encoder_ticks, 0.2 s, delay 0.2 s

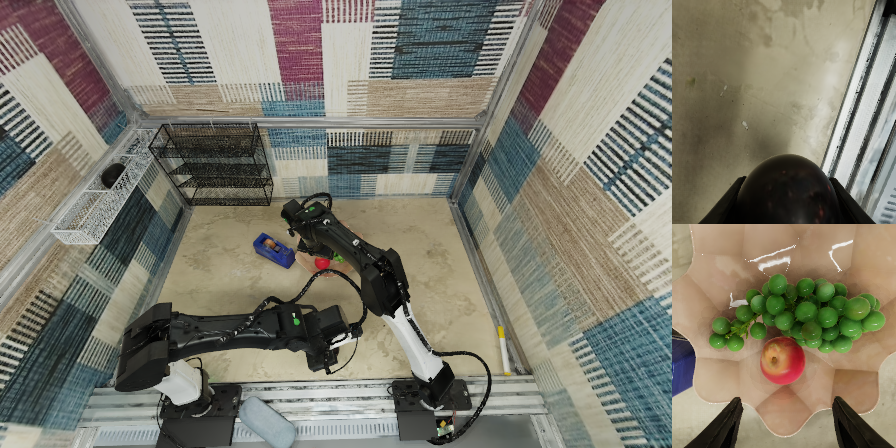R joints 42 135 132 -78 16 60, 397 -11 123, 28 -10 -96, -34 -94 1, 65. L joints -74 94 64 -44 -1 3, 99 -31 93, 7 -27 -96, -97 -23 -1, 57. Camera -123 -60 895, 64 0 -77, -2 -100 -1
2526,3584,3546,1162,2227,2735,65,1201,3113,2781,1545,2042,2085,57

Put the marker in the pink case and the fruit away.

2526,3573,3530,1166,2227,2735,65,1257,3007,2748,1481,2007,2092,50
